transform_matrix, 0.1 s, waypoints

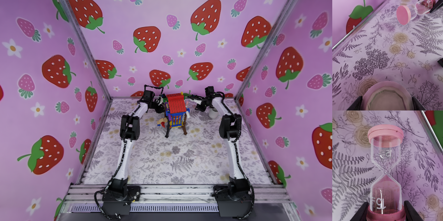R 604 -195 50, 41 37 -84, 86 -47 21, 42. L 600 70 57, 34 -74 -57, -91 -42 0, 58. Camera -124 55 882, 64 0 -77, 0 -100 -1
right matrix: 0.320 0.856 0.405 0.604 0.800 -0.474 0.369 -0.195 0.508 0.206 -0.837 0.050; gripper: 0.042
left matrix: 0.240 -0.908 0.343 0.600 -0.521 -0.419 -0.744 0.070 0.819 0.000 -0.573 0.057; gripper: 0.058

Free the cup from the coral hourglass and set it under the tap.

right matrix: 0.316 0.856 0.409 0.606 0.795 -0.474 0.379 -0.194 0.519 0.206 -0.830 0.052; gripper: 0.037
left matrix: 0.232 -0.909 0.346 0.600 -0.520 -0.417 -0.746 0.071 0.822 -0.007 -0.570 0.058; gripper: 0.052
